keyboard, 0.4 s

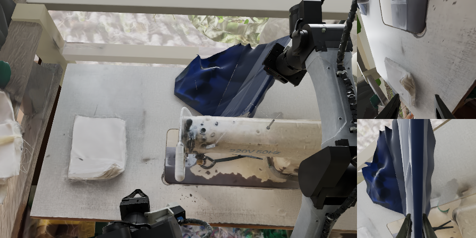R 257 634 433, -6 94 34, 83 24 -51, 16. L -103 739 111, -7 75 66, 6 66 -75, 48. Camera 822, 0 91 42, 100 0 0

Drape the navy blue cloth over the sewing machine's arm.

R> a9 r53 s8 i7 e13 j8 x16
